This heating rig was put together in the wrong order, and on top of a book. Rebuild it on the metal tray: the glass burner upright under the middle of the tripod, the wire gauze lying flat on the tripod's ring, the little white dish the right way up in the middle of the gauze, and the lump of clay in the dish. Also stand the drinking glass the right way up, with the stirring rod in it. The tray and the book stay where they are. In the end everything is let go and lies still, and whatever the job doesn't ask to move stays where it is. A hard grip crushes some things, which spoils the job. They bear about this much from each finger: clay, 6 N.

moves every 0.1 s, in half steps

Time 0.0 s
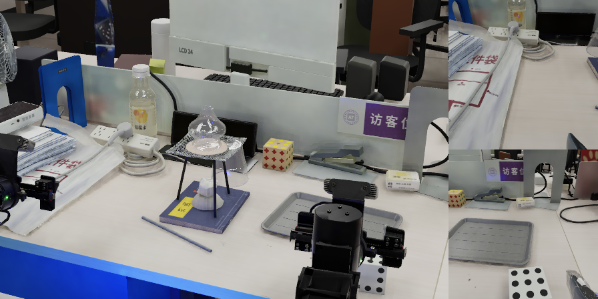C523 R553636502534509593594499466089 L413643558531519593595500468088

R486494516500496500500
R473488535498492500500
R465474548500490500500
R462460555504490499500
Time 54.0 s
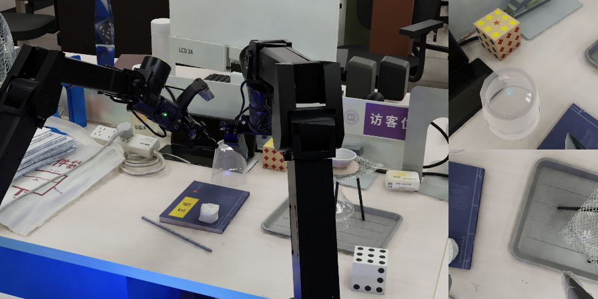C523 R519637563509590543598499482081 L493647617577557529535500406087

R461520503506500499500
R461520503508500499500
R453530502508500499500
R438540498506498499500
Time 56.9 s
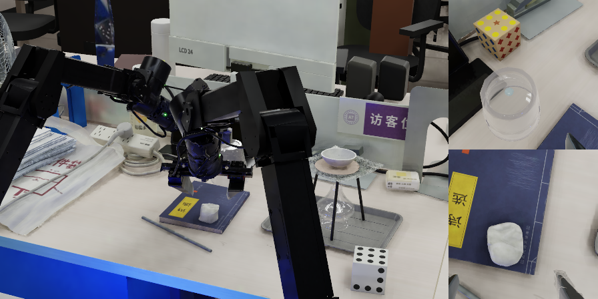C523 R494656563508586550599499485065 L493647617577557529535500406087

R495536520500500500486
R497538522
R499530522
R500514518
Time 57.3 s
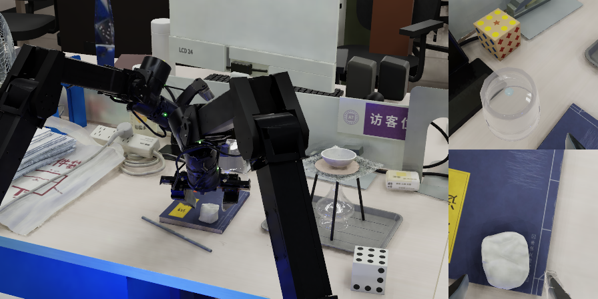C523 R493663565509586549599498484057 L493647617577557529535500406087

R500510514
R500510514
R500512512
R500510512
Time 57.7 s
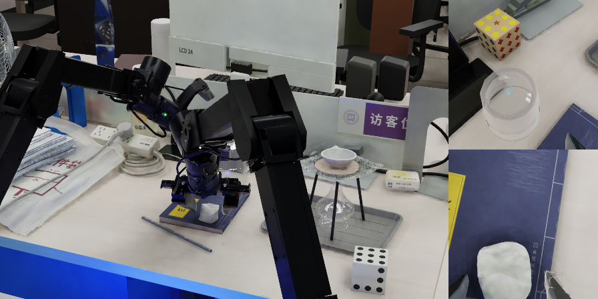C523 R493666567509586550599498484057 L493647617577557529535500406087

R500508512
R501506510
R499504508
R499504510
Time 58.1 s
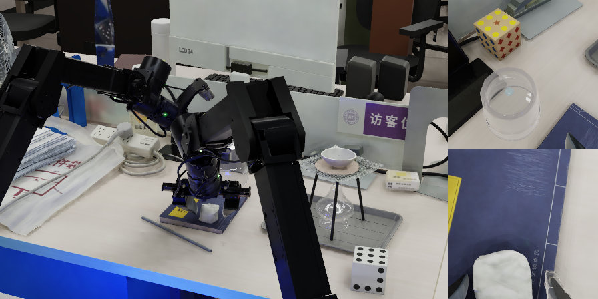C523 R493668569510586550599498484057 L493647617577557529535500406087

R499502508
R499500504
R497496504
R498496502
R498498502
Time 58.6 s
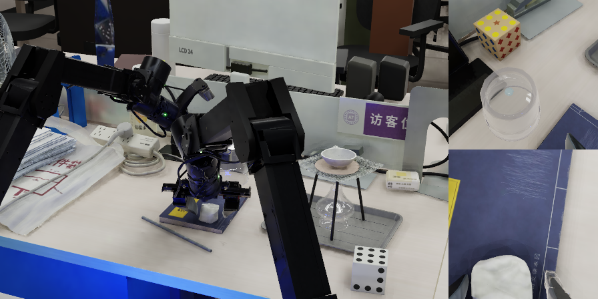C523 R494669569510586550599498484057 L493647617577557529535500406087

R498498502
hold
R500496502
hold
